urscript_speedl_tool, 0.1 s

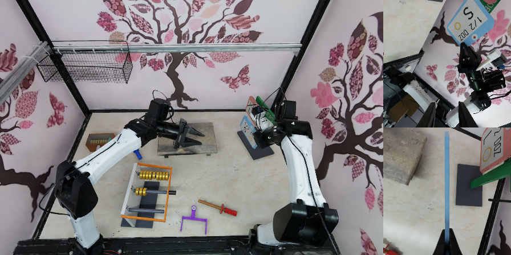R 272 633 476, -12 84 52, 92 -10 38, 4. L 31 592 440, 94 32 -8, 31 -77 56, 29. Camera 889, 0 77 64, 100 0 0

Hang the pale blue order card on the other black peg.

speedl(in_tool([0.007, 0.050, 0.028, -0.06, -0.22, 0.21]), a=5) # right
rq_move(255) # right
speedl(in_tool([0.000, 0.000, 0.000, 0.00, 0.00, 0.00]), a=5) # left
rq_move(175) # left
